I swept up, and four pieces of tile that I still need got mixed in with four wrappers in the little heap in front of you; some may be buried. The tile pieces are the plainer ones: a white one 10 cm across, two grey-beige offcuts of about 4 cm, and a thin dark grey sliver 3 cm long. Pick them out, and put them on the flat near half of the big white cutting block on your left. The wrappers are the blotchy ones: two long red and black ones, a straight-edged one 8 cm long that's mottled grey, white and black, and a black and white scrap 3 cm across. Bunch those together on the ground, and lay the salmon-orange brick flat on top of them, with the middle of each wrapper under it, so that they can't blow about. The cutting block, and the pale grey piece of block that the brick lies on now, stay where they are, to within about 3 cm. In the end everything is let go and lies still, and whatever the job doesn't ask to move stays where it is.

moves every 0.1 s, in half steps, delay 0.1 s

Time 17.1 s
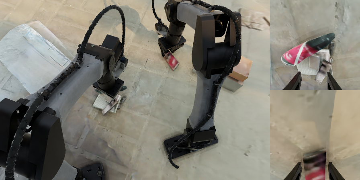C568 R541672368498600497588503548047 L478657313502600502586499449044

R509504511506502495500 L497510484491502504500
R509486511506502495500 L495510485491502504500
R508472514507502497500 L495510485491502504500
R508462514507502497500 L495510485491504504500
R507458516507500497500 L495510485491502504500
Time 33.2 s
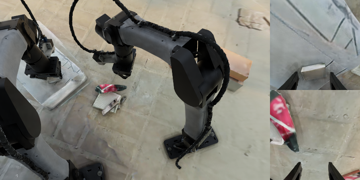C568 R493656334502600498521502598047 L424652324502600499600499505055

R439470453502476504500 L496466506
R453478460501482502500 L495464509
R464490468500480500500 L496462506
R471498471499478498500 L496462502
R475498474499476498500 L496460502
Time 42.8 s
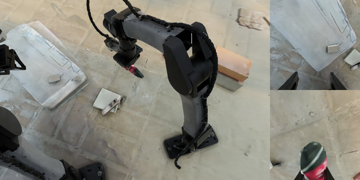C568 R498662345502600497567500574025 L404629320516597516596481520055

R555468552506558504490 L509478500509500500500
R555468558506556504490 L509480500509500500500
R559472561503556503490 L507482501507500501500
R560484559503556501490 L507484501506500499500
R556500551500556500490 L507486501506500499500
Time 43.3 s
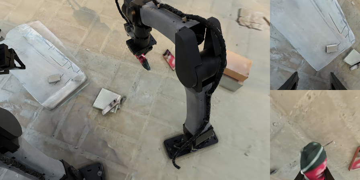C568 R508659355500600500587500550025 L405628320515597517596481520055

R544514535497556499490 L507486501506500499500
R529516526498558501490 L507486501
R515528518500554500490 L507486501
R504538514503552501490 L507486501
R501548511505538502490 L506486499
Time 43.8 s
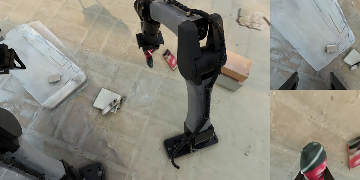C568 R517664362501600498599499516025 L405628320516597517596481520055

R501556506503526501490 L506486499
R500536509503516501490 L504488500
R500516513505510502490 L504490500
R499500512505508502526 L504492500
R502496508505506502526 L504492500
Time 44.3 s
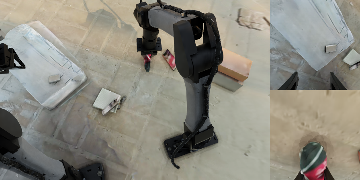C568 R517672362501600497600499505026 L405627320516597518596481519055

R502494505503506501522 L504492500
R502494504 L504492500
R502494504 L504492500
R503494503 L503492501
R503476503 L502496499
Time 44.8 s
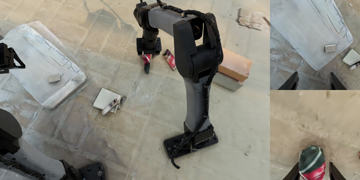C568 R517673362501600498600500504049 L405626320516597519596481519055

R503464503
R503454503
R502452505
R502452505
R503454503
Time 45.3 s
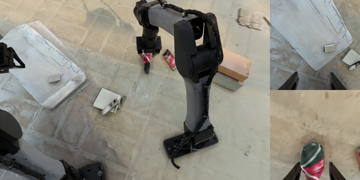C568 R517670362501600497600499504049 L406626320516597520596481519055

R503452503505504502500
R502450505505504502500
R502448505505504502500
R502442508508504503500
R502450505508504503500
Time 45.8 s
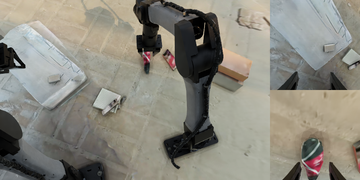C568 R517668362501600496600499504049 L406626320516597519596480519055

R503456503505504502500
R502456505508504503500
R502456505508504503500
R502458508508504503500
R502458508508504503500
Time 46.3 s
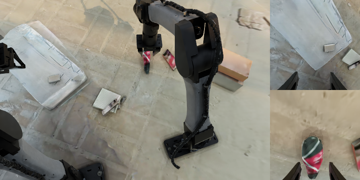C568 R517667362502600495600499504049 L406626320516597519596480519055

R502458508508504503500
R502458508508504503500
R502460508508504503500
R502462508508504503500
R502468505508504503500
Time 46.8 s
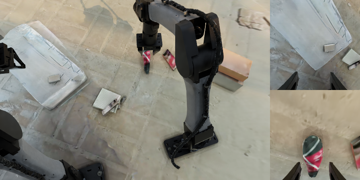C568 R517666362501600496600499504049 L406626320516597519596480519055

R502470505508502503500
R502470505508502503500
R502472505507502501500
R502474505505502502500
R502474505505502502500
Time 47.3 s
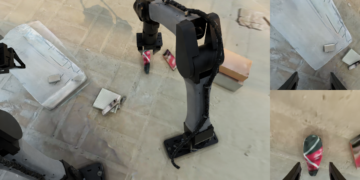C568 R517665362501600496600499504049 L406626320516597519596480519055

R502474504505502502500
R502474505505502502500
R502474505505502502500
R502474505507502501500
R502474505507502501500
R502474505505502502500
R502474505505502502500
R502474505505502502500
R502474505507502501500
R501460506506490504500
R501446506506476504500
R497440499506460504486
R493442490504452505486
R485450472503446503492
R475456461502442504500
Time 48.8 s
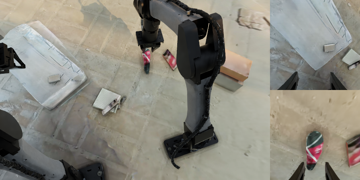C568 R517661362501600497598500519036 L406626320516597519596480519055

R463462447502440504500
R456470432501440502500
R459478429499442503500
R462482436499442503500
R466482445500444504500
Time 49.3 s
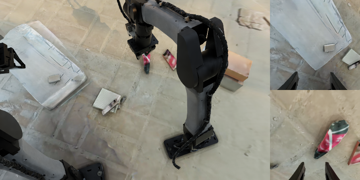C568 R510657353501600497587501549036 L406626320516597519596480519055

R467482447502444504500
R466482445502442504500
R464482446502442504500
R463482449502442505500
R466484450502444504500
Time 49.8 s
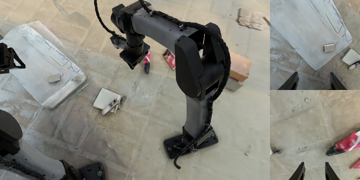C568 R503657342502600495565503576036 L406626320516597519596480519055

R465484448500444504500
R465484448500444504500
R466484445500442504500
R470484443499442503500
R468484444499442503500
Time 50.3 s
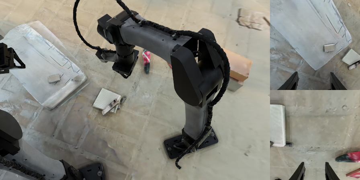C568 R495656333503600495536504593036 L406626320516597519596480519055

R470484443499444503500
R473486442498444501500
R475484441498444501500
R475484441498444501500
R476484443500444500500
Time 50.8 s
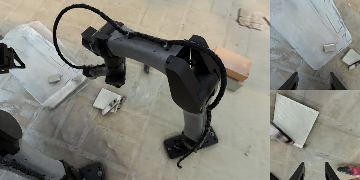C568 R486656323504600495501505600036 L406626320516597519596480519055

R476484443499442498500
R475482445499442498500
R471482441499444498500
R467482442502450499500
R476486456502462499500
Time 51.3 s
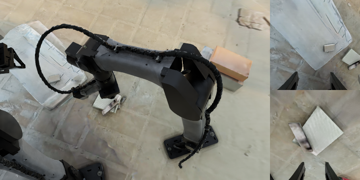C568 R479655311506600495467506594036 L406626320516597519596480519055

R481492463501462497500
R484496470500464496500
R487498475500466496500
R490504478499460494500
R496510482498454492500
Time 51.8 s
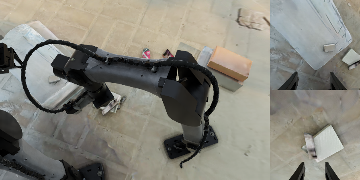C568 R473653302505600498444505583036 L406626320516597519596480519055

R502516490501464493500
R505518496501476493500
R506522499500486496500
R508528498500490496500
R508532498500494496500
